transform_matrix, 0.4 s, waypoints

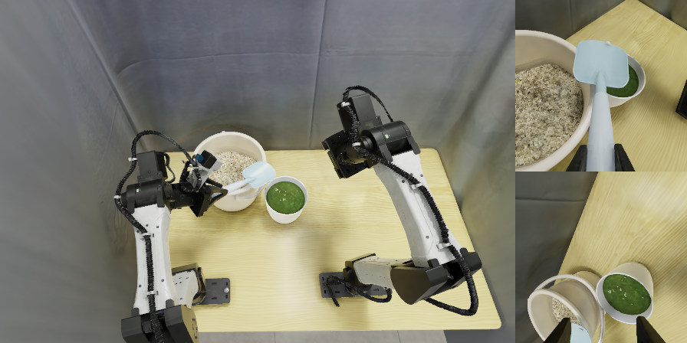R 263 -159 290, 44 12 -89, -79 -41 -45, 51. L 207 133 250, 37 -74 -56, -81 -56 20, 21. Camera -151 44 941, 51 -1 -86, -5 -100 -1
right matrix: 0.420 -0.792 0.443 0.263 -0.903 -0.413 0.117 -0.159 0.090 -0.449 -0.889 0.290; gripper: 0.051
left matrix: 0.458 -0.807 0.372 0.207 -0.382 -0.557 -0.738 0.133 0.803 0.196 -0.563 0.250; gripper: 0.021

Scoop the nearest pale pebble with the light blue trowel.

right matrix: 0.346 -0.845 0.409 0.246 -0.936 -0.340 0.090 -0.223 0.063 -0.414 -0.908 0.285
left matrix: 0.488 -0.768 0.414 0.163 -0.348 -0.606 -0.715 0.109 0.800 0.205 -0.563 0.241; gripper: 0.000
